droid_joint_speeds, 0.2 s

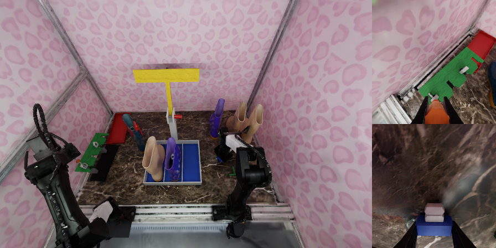R joints 2 100 61 -50 0 56, 301 -294 20, 1 1 -100, -80 -59 -1, 47. L joints 37 55 75 -63 -5 -5, 200 466 311, 54 50 -68, 69 -73 1, 20. Camera -112 -82 889, 63 1 -78, -1 -100 -2

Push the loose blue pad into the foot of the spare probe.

[0.03, -0.35, 0.08, -0.16, -0.03, -0.21, 0.96, -0.03, 0.11, 0.18, -0.17, -0.02, 0.00, 1.00]
